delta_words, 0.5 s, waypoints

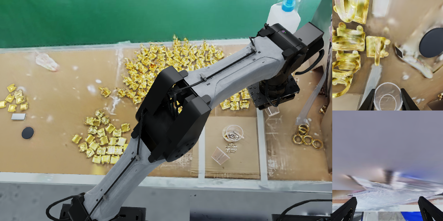R 543 463 81, 7 54 84, 100 -5 -5, 95. L 179 673 299, 14 99 -2, 96 -13 26, 38. Camera 696, -12 91 40, 99 13 0

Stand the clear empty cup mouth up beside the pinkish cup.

R right 0 L up 11 away 1 tipaway 2 tipleft 1 close 4
